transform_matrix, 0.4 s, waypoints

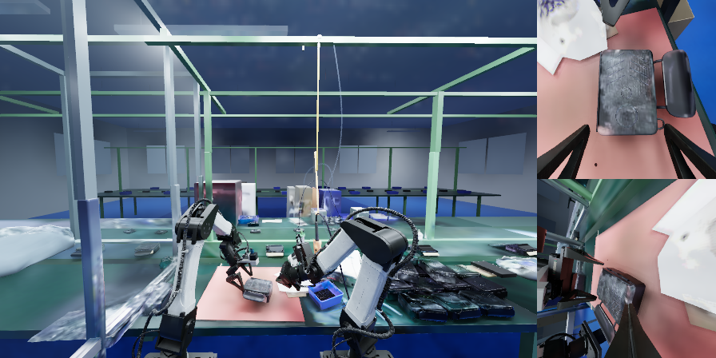R 267 -45 81, 51 65 -56, 6 -67 -74, 0. L 289 98 64, -17 -55 -82, -96 28 1, 94. Camera -417 4 562, 100 -1 -6, -1 -100 0
right matrix: 0.858 0.056 0.510 0.267 -0.345 -0.672 0.655 -0.045 0.380 -0.738 -0.557 0.081; gripper: 0.000
left matrix: -0.228 -0.959 -0.169 0.289 -0.785 0.283 -0.551 0.098 0.576 0.007 -0.817 0.064; gripper: 0.094

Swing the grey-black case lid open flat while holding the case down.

right matrix: 0.858 0.058 0.510 0.267 -0.345 -0.672 0.656 -0.045 0.381 -0.738 -0.557 0.080
left matrix: -0.230 -0.959 -0.166 0.289 -0.785 0.284 -0.550 0.098 0.575 0.004 -0.818 0.064; gripper: 0.092
